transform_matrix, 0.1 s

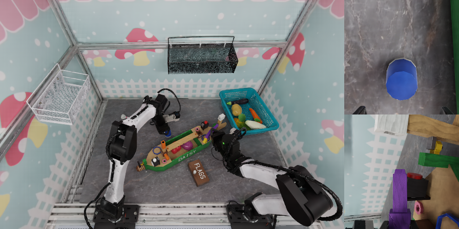R 361 -169 148, 93 20 -32, -25 -29 -92, 16. L 426 93 75, 9 -25 -96, -94 -34 0, 65. Camera -118 47 886, 63 0 -78, 0 -100 0
right matrix: 0.275 -0.252 0.928 0.361 -0.937 -0.286 0.200 -0.169 0.214 -0.924 -0.315 0.148; gripper: 0.016
left matrix: 0.331 -0.939 0.091 0.426 -0.906 -0.343 -0.248 0.093 0.265 0.000 -0.964 0.075; gripper: 0.065

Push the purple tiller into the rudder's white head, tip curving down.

right matrix: 0.107 -0.150 0.983 0.384 -0.994 -0.032 0.103 -0.162 0.016 -0.988 -0.153 0.190; gripper: 0.000
left matrix: 0.331 -0.939 0.090 0.426 -0.906 -0.343 -0.248 0.093 0.264 0.000 -0.965 0.075
